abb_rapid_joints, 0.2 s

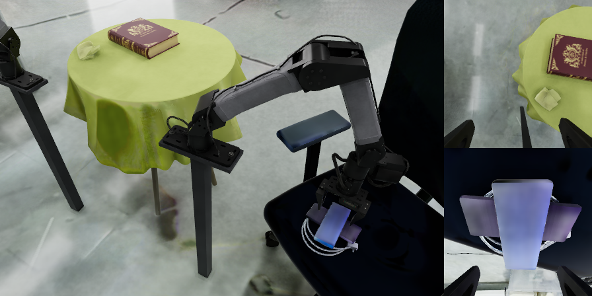R joints -72 145 83 -32 11 -64, 92 -725 -157, -20 2 -98, -14 -99 1, 87. L joints 12 75 99 -84 7 11, 275 387 318, 50 -1 -87, -2 -100 0, 92. Camera -530 -669 608, 64 31 -70, 45 -89 2
T_ROB_R: MoveAbsJ [-71.9,144.9,83.3,-31.9,11.0,-64.2], vmax, fine, tool0;
T_ROB_R: g_MoveTo 87.1;
T_ROB_L: MoveAbsJ [11.7,75.4,99.0,-83.7,7.3,10.9], vmax, fine, tool0;
T_ROB_L: g_MoveTo 92.0;

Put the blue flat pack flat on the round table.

T_ROB_R: MoveAbsJ [-71.3,150.2,84.7,-27.0,11.7,-63.6], vmax, fine, tool0;
T_ROB_R: g_MoveTo 85.7;
